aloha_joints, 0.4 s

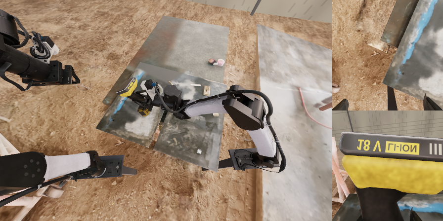R joints 59 136 86 49 -14 5, 302 200 168, 29 96 -2, 95 -29 -10, 44. L joints 14 78 97 -85 6 10, 272 428 316, 43 0 -90, 4 -100 1, 82. Camera -48 83 648, 49 -5 -87, -5 -100 2
[0.237, 1.361, 1.701, -1.488, 0.109, 0.181, 0.89, 1.023, 2.380, 1.506, 0.851, -0.252, 0.094, 0.48]

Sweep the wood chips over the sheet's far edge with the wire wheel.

[0.237, 1.361, 1.701, -1.488, 0.109, 0.181, 0.90, 0.920, 2.498, 1.641, 0.788, -0.291, 0.147, 0.00]
